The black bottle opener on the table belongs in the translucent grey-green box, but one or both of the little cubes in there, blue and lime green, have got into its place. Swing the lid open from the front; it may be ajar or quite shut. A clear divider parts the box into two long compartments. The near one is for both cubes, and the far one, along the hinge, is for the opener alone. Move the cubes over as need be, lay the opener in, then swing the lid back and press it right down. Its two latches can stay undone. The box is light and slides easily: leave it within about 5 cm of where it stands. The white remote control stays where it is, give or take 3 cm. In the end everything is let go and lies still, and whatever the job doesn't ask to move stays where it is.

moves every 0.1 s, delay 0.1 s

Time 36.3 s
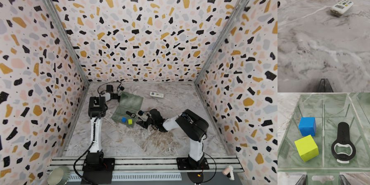C548 R497711357419548532537502593042 L475715421589538525533486406000

R498500501501501500482 L497439494510498501500
R499500501501501500482 L496447495509498501500
L493452488507499501500
L490460481504499501500
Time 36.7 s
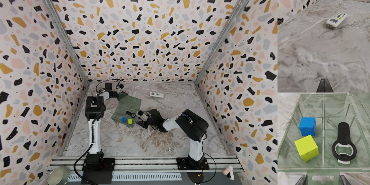C548 R497711357419548532538502593042 L476702417589536528533492406000

L490470482
L487470477503499502500
L487470472503500503500
L490475473501500503500
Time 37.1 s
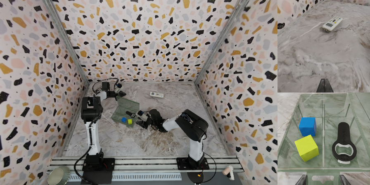C548 R497711357419548532538502593042 L472695411588537530534493406000

L488477471501501505500
L487482467500501507500
L488488469499500507500
L486493466498500509500
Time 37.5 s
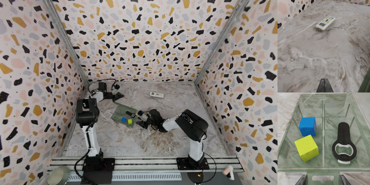C548 R497711357418548532537502593042 L468689402587540529534494406000

R501500502 L486498462497500510500
R501500502 L488503466496500509500
R502501503 L489510461494500509500
R505501507499505500490 L491516458493501510500
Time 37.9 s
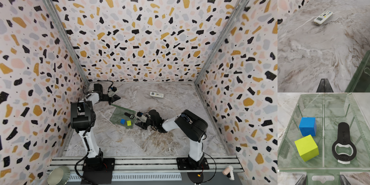C548 R495711354417548528533501595042 L462686394584545531535500407000

R505500509499506499490 L493518461492501508500
R506500511499507499490 L495526457489501508500
R506500512499508499490 L497534453487502508500
R507500513499508499490 L500533455486502507500
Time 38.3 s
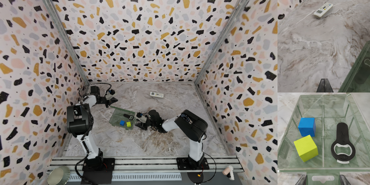C548 R495711354416548527532501595042 L458689387579551534537504407000

R504500507500504500490 L498531462490502506500
R498500494500497500490 L492523474498501507500
R494500487500493500490 L491522479501501507500
R493501486500492500490 L489521486502500506500
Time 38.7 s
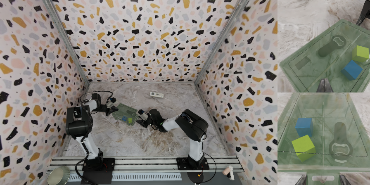C548 R498711360421548538544501590042 L459700373579556524534491406000

R495500488500493500490 L489518497504500506500
R496500489500493500490 L491517502504500505500
R496500490500493500490 L493518505504500505500
R496500491500494500490 L494522505502500504500
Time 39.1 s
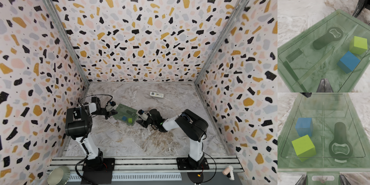C548 R498711360421548538543501590042 L457704370578557524534493406000

R498501493500496500529 L494520503501499504500
R498500494500496500529 L494519501499499504500
R498501495499497500522 L493519500497499506500
L493519499496498506500
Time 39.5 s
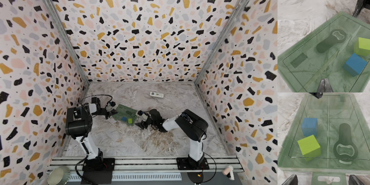C548 R496711357418548532537501593069 L457704371580554526533497406000

R502501503 L493519499496498506500
R502500504500503500500 L493519499496498506500
R509496501500503500500 L491506499496498506514
R515493498 L490492498496498506509
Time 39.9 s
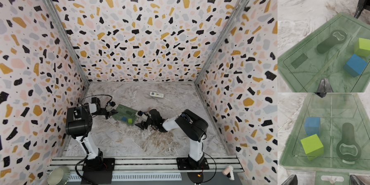C548 R496711356418548531536502593070 L458704371580553526533497406001

R522484495500503500510 L480480497496498507540
R524475494501502500510 L470469498497498507538
R525466495501502500519 L464458497499499505540
R526464494500501500515 L467450495501501502540
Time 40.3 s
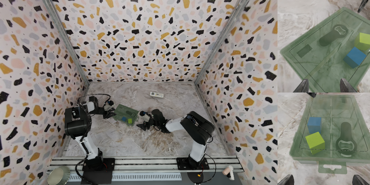C548 R500708354418548532537502593079 L453703371577558525535494406044

R520479493499500499508 L482459492501502501538
R514496494497500498500 L495471490500503500521
R508510494496500497500 L503481490499503499506
R507513495496500497500 L503483494
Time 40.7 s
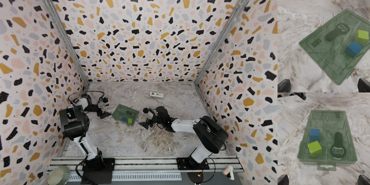C548 R505695354417544534538499593093 L443695372575560527536496407092

R506509497497500498500 L503483498
R505507499 L503483500503501500500
R504505500 L502485501503501500500
R503503500 L501488501
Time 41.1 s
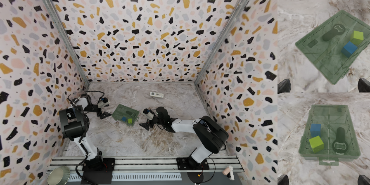C548 R506698353418547532538501593093 L444693370576560525535495406093

R501502500 L501493501
L501498500
hold
hold
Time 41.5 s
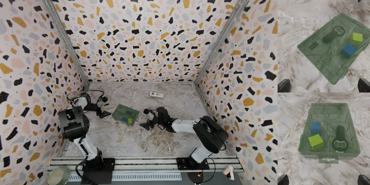C548 R506698352418548532538502593093 L444691371576560525534496406093

hold
hold
hold
hold
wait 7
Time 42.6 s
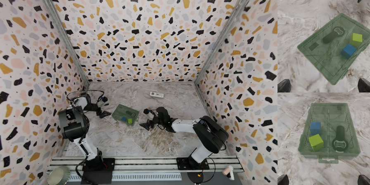C548 R506698352418548532538502593093 L444690370576560525534496406093

done
